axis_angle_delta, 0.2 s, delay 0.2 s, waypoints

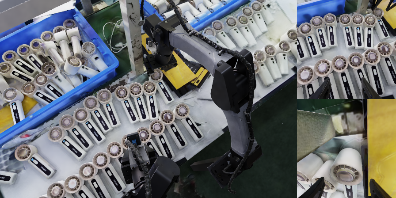R 451 -242 73, 3 17 -99, -19 -97 -17, 74. L 226 -3 159, 70 -22 -68, -32 -95 -2, 52. Camera 150 1 761, 30 -20 -93, -56 -83 -1

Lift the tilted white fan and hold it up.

right position: 0.1 0.1 -2.0; rotation: 0.15 0.99 -0.05 1.1; gripper: 7.4
left position: 0.0 0.0 -0.1; rotation: -0.63 0.58 -0.51 0.2; gripper: 5.1
